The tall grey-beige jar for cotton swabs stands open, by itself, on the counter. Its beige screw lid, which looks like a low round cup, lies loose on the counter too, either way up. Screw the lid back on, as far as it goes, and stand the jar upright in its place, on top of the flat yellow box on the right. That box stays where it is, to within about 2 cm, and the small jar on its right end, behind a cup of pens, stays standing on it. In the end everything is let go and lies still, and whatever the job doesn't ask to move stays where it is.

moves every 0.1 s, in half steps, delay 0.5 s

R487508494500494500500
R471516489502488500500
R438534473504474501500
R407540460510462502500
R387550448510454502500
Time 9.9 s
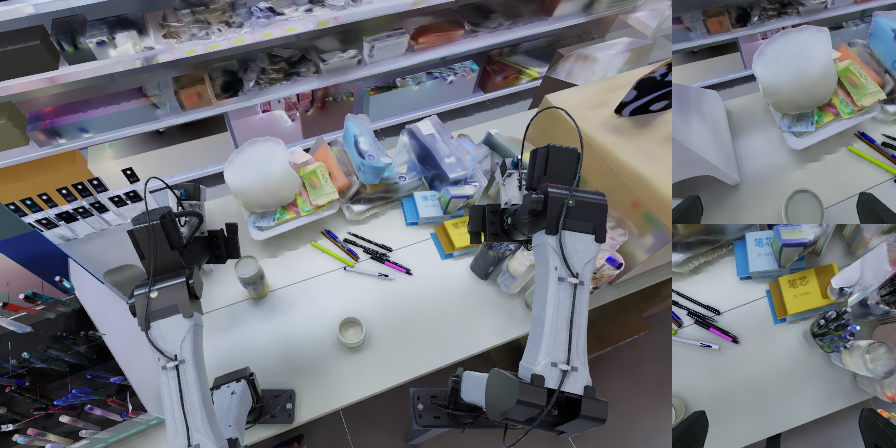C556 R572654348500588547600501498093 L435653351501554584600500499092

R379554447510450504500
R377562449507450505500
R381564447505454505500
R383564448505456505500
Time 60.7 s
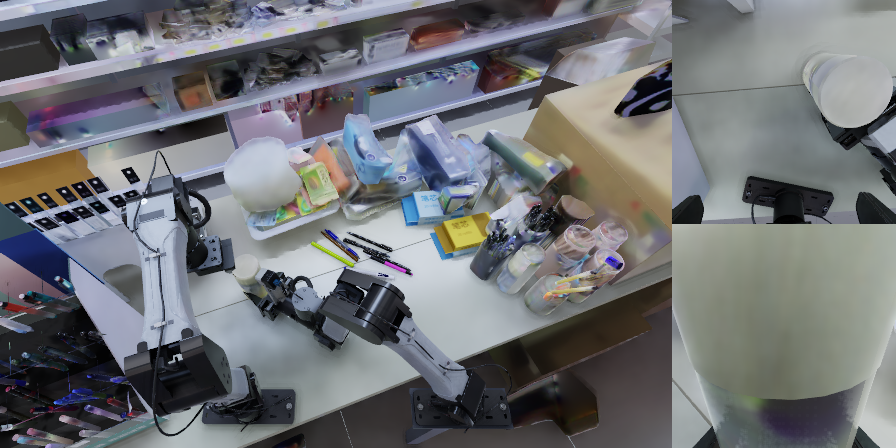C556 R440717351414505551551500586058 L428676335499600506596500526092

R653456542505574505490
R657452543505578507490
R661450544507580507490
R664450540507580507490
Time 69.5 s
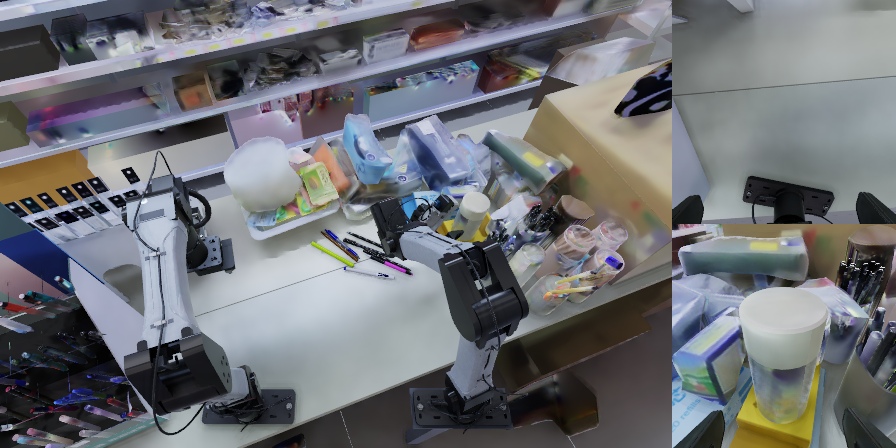C556 R567694379584526547549498413073 L428676335499600505597499526092

done
